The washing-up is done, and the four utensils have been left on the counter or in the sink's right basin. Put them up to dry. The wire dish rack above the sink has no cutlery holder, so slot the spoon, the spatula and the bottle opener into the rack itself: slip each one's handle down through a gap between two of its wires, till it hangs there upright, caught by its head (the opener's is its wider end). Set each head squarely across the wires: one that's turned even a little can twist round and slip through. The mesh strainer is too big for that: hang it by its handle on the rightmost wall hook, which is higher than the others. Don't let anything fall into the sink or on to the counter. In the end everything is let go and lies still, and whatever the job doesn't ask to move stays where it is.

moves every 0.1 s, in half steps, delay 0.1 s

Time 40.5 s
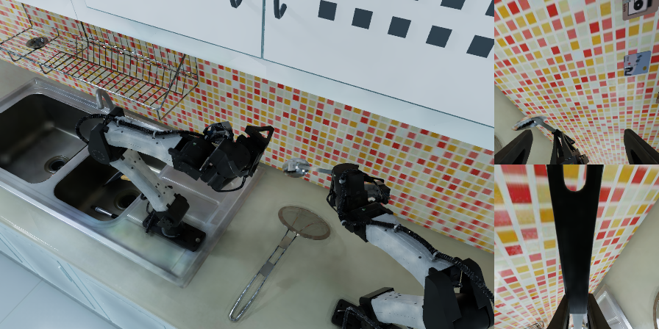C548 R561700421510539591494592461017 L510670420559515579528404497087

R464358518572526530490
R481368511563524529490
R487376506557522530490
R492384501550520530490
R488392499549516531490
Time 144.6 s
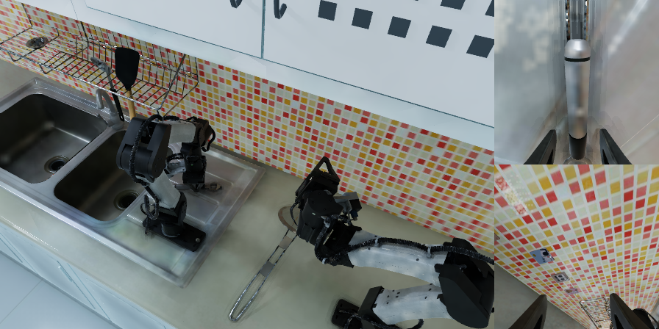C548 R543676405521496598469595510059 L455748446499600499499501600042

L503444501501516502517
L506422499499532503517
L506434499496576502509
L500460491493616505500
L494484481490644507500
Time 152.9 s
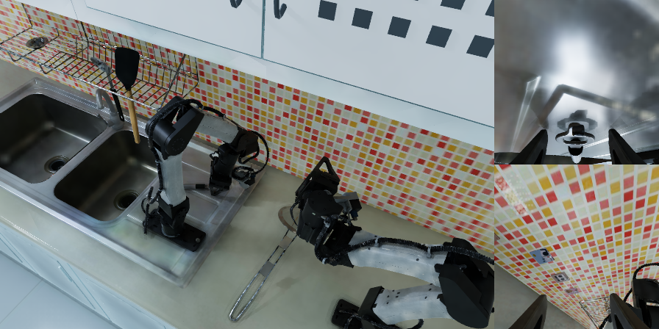C548 R543676405521496598469595510059 L468749444466594499502499400049

L501502502500500500461
L503502501500500500466
L503502501500500500466
L503502501500500500466
L507474501
L512446503
L518424505502492484490
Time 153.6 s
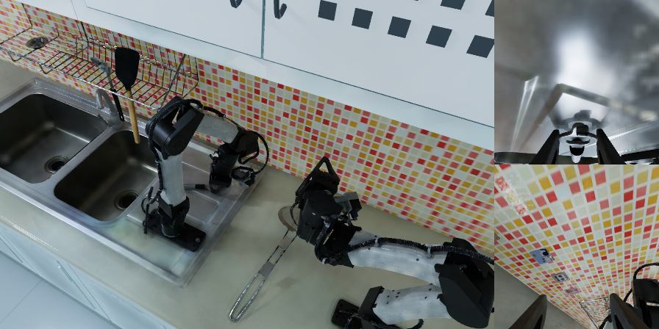C548 R543676405521496598469595510059 L468749444466594499501499400035

L518408505502482471490
L512398497503476462490
L508394492500474456490
L510396489501474454490
L513398485502476451490
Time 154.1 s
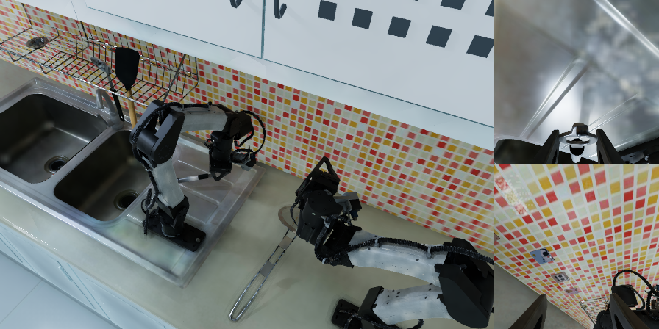C548 R543676405521496598469595510059 L471736448485599502513504401035

L515400485504478450490
L516398486506478449490
L518400486507476447490
L519400488511476445490
L519402489513476444490
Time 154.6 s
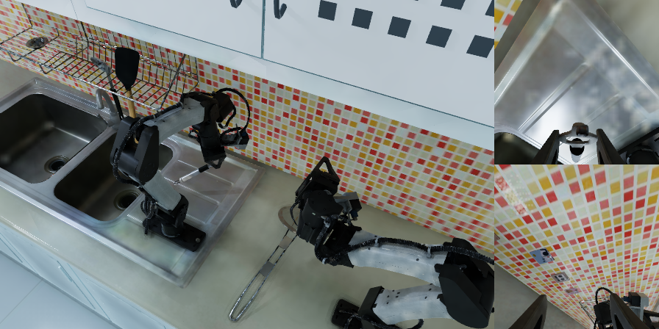C548 R543676405521496598469595510059 L471722448512599508529505404035

L523402492515476443490
L525402498516476443490
L527402501518476442490
L527400506521476443490
L529398511524476441490
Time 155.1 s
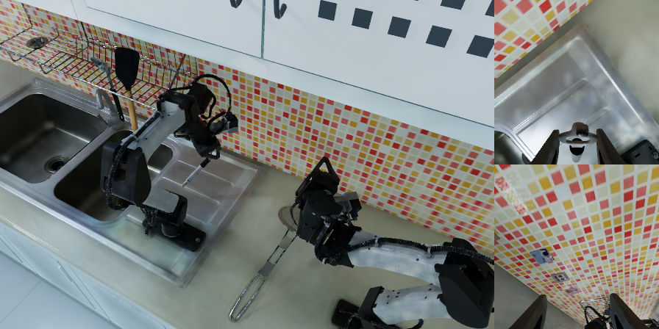C548 R543676405521496598469595510059 L471711447535591520545502411035

L530394519528476440490
L528392525532478438490
L526392526532478438490
L524394524532480438490
L522392525532482438490
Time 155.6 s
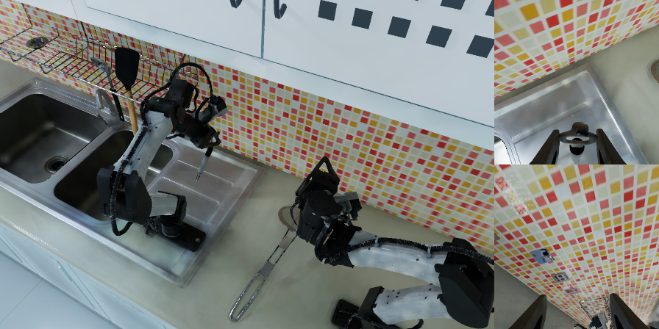C548 R543676405521496598469595510059 L472698450554575539561498421035

L518388527534482439490
L514380527536484438490
L510374524539486439490
L505366522541488438490
L504362518542490440490
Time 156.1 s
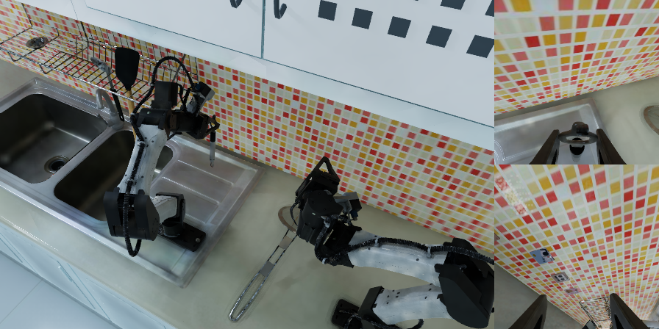C548 R543676405521496598469595510059 L472686456564551558572487432035

L497356512542492440490
L492350508544494441490
L483344501545494443490
L478342494546494445490
L468338486545492448490
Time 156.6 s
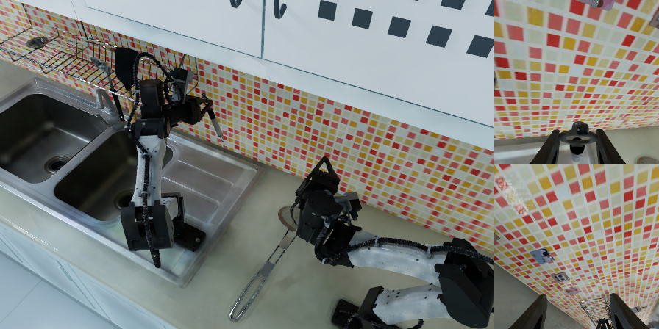C548 R543676405521496598469595510059 L466670462564519574576472441035

L461338480546492451490
L451342473544488457490
L446348467543486459490
L444356457543484464490
L442362453543482468490
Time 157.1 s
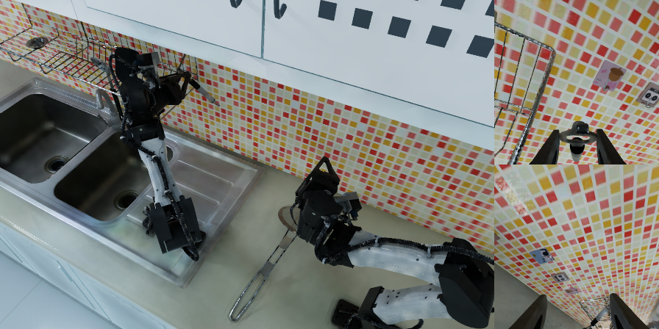C548 R543676405521496598469595510059 L452650465549487586576458450035

L445368445543480473490
L447372438543478474490
L441382436542476477490
L439388435543472479490
L441400436539468489490
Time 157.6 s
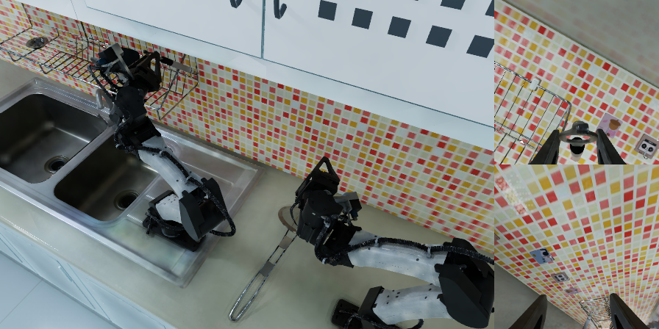C548 R543676405521496598469595510059 L434633460525464590577451459035

L447408438535464500490
L478424449529476507490
L501440467516480521490
L515454478506480533490
L521466489497480543490
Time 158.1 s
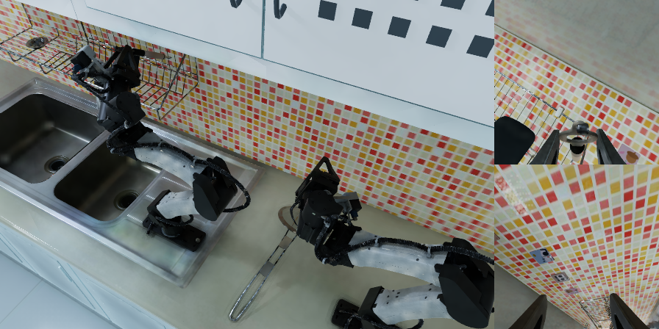C548 R543676405521496598469595510059 L421626455505455589582451471035

L521486497487480545490
L524500505482486543490
L528506505481490541490
L534506503483494540490
L539502500486498539490
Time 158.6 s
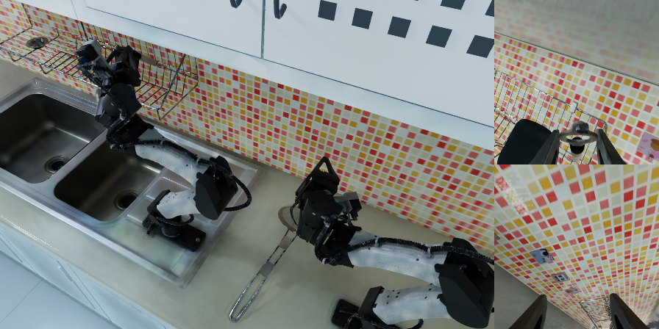C548 R543676405521496598469595510059 L420629457504465594592466483035

L540492496492500532490
L541488493495502528490
L539484489498502525490
L538482488499502522490
L534480487501502517490
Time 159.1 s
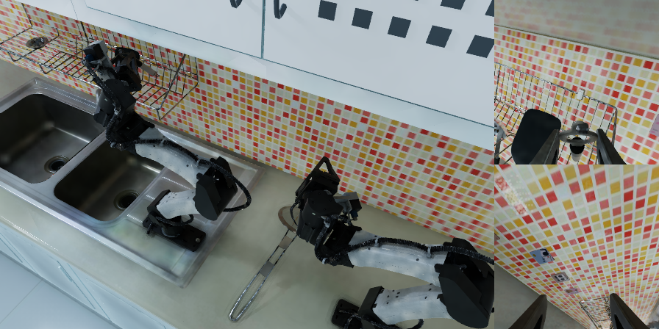C548 R543676405521496598469595510059 L420634459507474596596474486035

L531480486503502512490
L529480487505502511490
L529478487505502511490
L527478488505502511490
L527478488505502511490
L527478488505502511490
L529476487505502511490
L529476487505502511490
L524480490504502509490
L524480490504502509490
L524480490504502509490
L524478490504500509490
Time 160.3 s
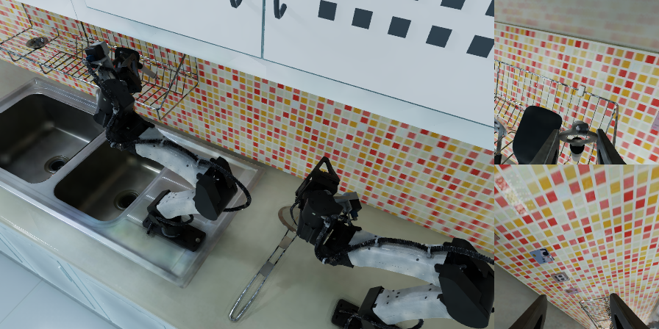C548 R543676405521496598469595510059 L420635459508476597596475486035

L524478490504500509490
L523478488504500509490
L521476489506500508490
L521476489506500508490
L521476489506502508490
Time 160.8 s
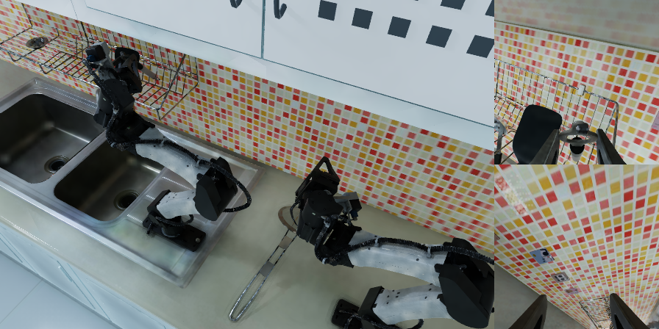C548 R543676405521496598469595510059 L420635459508477597596475486035

L521476489506500508490
L519492489502500505490
L516504491502498504490
L513506490
L517510488
L521506484502496505490
L522502486502498505490
L523498483503496507490
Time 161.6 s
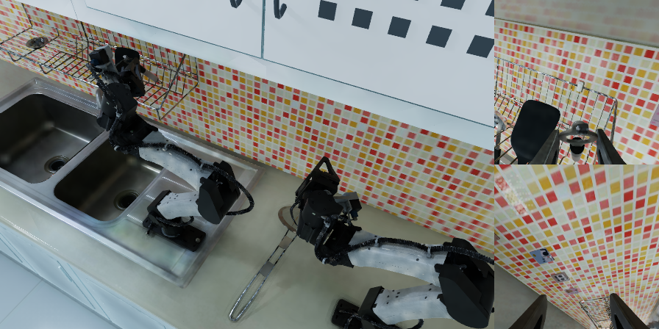C548 R543676405521496598469595510059 L422638458507477597596475487035

L520498485505496507490
L520502485505496507490
L513506485504494505490
L511506484504494505490
L510500487504494505490
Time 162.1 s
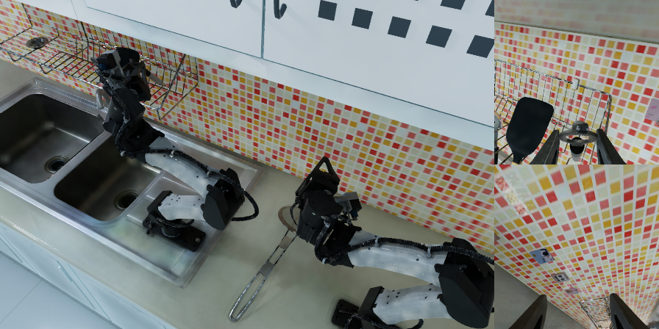C548 R543676405521496598469595510059 L426639456508476597597478487035

L507496490504494505490
L509492492504496505490
L508492492504496505490
L508492492503496503490
L506492493
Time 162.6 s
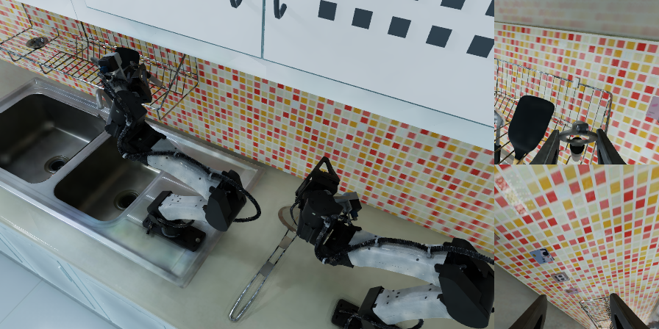C548 R543676405521496598469595510059 L426640455507476597597479488035

L506492493
L506492493503496503490
L508490492503496503490
L508490492503496503490
L508490492504496505490
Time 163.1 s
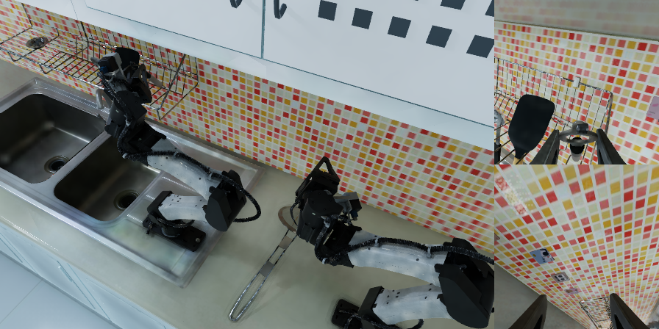C548 R543676405521496598469595510059 L426640455506476597597479488035

L508488492504496505490
L508488492504496505490
L508488492504496505490
L503500497503498501490
L499512503498500496490
L494518507497502493490
L491520510496504491490
L490524517495508489490
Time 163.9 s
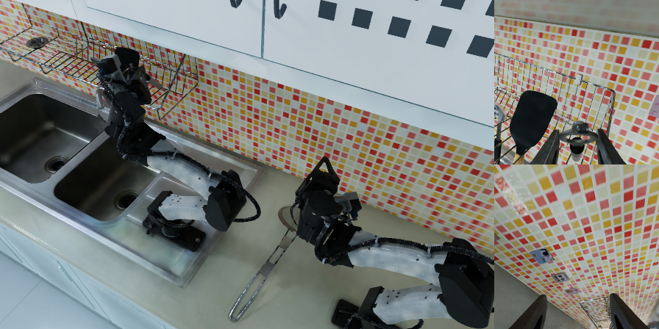C548 R543676405521496598469595510059 L425642456506478597597476489035

L488530523494510485490
L500530524490510493490
L511524521487508501490
L520522522482506514490
L523518523477506523490
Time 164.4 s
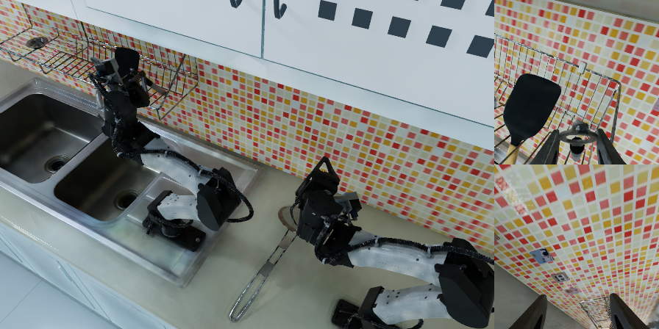C548 R543676405521496598469595510059 L424650461511485598593468484035

L522510521475510533490
L521514519474516535490
L522524515474520535490
L526530510473526534490
L526530504476528535490
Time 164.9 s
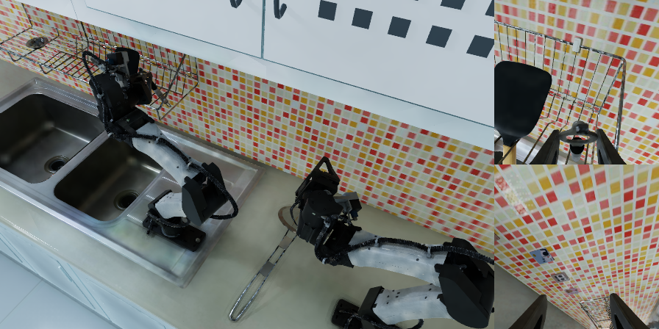C548 R543676405521496598469595510059 L426654466522505597595479479035

L524528500478530534490
L522532495478530534490
L520536491479530531490
L518540486480526529490
L514538483483520527490
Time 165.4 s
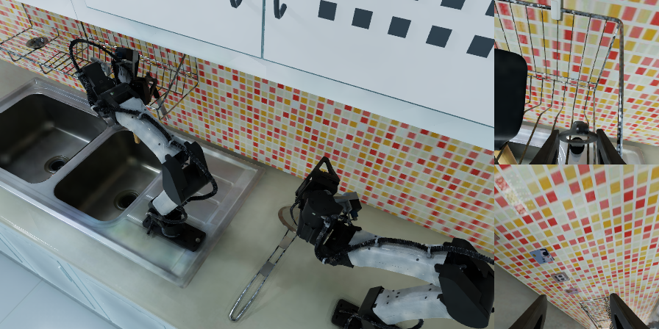C548 R543676405521496598469595510059 L428661468538525589592486464035

L511530484489514525490
L509518485494510522490
L508508488500506515490
L505506491500504511490
L504502494501502508490
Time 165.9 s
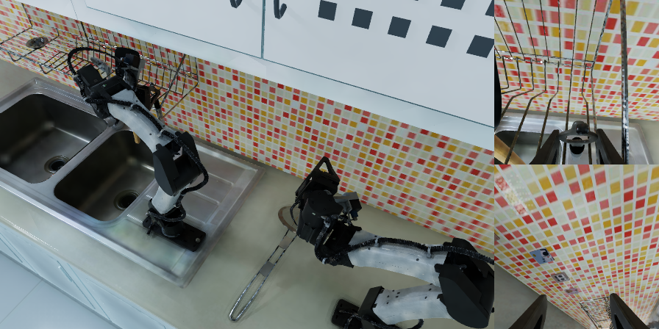C548 R543676405521496598469595510059 L429668466542536583590491458035

L503506497
L503512497
L503514497
L501512497
L501512497
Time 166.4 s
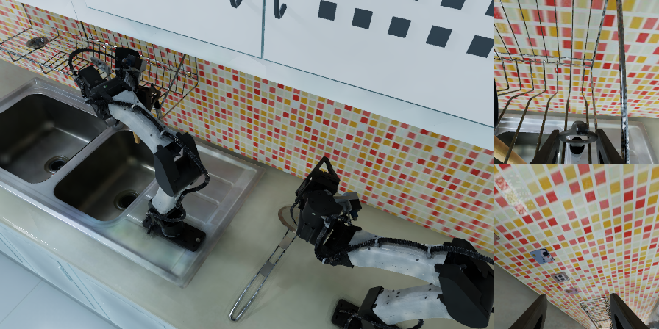C548 R543676405521496598469595510059 L429668466542536584590495457035

L501510497
L501510497
L501510497
L501510497
L501510497
L501510497
L501510497
L501510497
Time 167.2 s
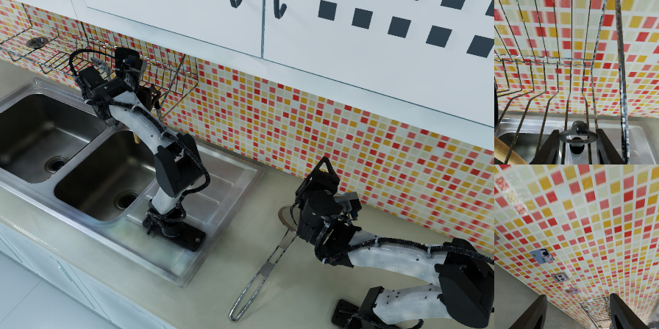C548 R543676405521496598469595510059 L429668466541536584590496457035

L501510497
L499508498
L499508498495498498490
L499508498494498496490
L499508498494498496490
L499508498494498496490
L499508498494498496490
L499508498494498496490
L501508497494500496490
L501508497
L501508497
L500504500497500499490
L500500500500500500490
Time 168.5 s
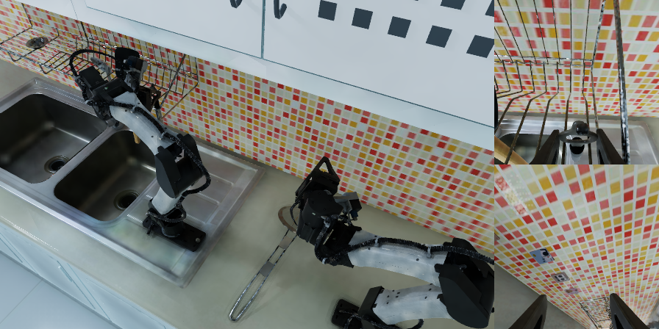C548 R543676405521496598469595510059 L429668466541535584590498457035

L500500500500500500527
L498502501499500498527
L500500500499500498522
L503492501
L503490501
L503492501
L503490501
L503490501
L503490501
L503490501
L503490501
L503492501
L503492501
L503492501
L503492501
L503492501
L503492501
L503492501
L503492501
R500500500491502454500 L502490495505498496500
R502500499481504406500 L501490487508496494500
